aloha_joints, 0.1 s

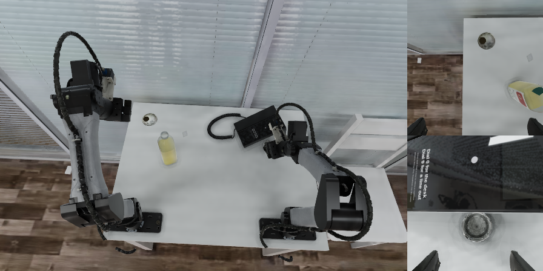R joints 0 79 38 -18 -11 -17, 316 -244 51, 50 19 -84, 35 -94 -1, 66. L joints 13 76 99 -84 5 12, 272 326 310, 49 2 -87, 0 -100 -2, 93. Camera -168 43 952, 50 0 -87, 4 -100 2
[0.227, 1.330, 1.733, -1.472, 0.094, 0.206, 1.00, 0.004, 1.379, 0.659, -0.313, -0.192, -0.295, 0.71]

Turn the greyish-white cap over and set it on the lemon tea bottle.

[0.227, 1.330, 1.733, -1.472, 0.094, 0.206, 1.00, 0.018, 1.453, 0.634, -0.190, -0.179, -0.275, 0.71]
